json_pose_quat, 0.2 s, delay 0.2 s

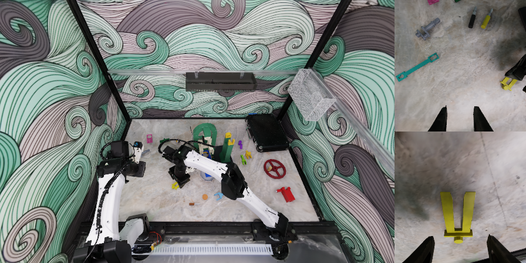R 231 161 36, -18 19 -96, -75 -66 1, 63. L 235 325 189, 46 -6 -89, -14 -99 0, 31. Camera -126 57 887, 64 0 -76, 0 -100 0
{"right": {"position": [0.231, 0.161, 0.036], "rotation": [0.052, -0.902, 0.410, 0.122], "gripper": 0.063}, "left": {"position": [0.235, 0.325, 0.189], "rotation": [0.015, 0.969, -0.070, 0.238], "gripper": 0.031}}

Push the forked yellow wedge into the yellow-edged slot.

{"right": {"position": [0.228, 0.167, 0.018], "rotation": [0.052, -0.904, 0.409, 0.116], "gripper": 0.062}, "left": {"position": [0.235, 0.324, 0.189], "gripper": 0.032}}
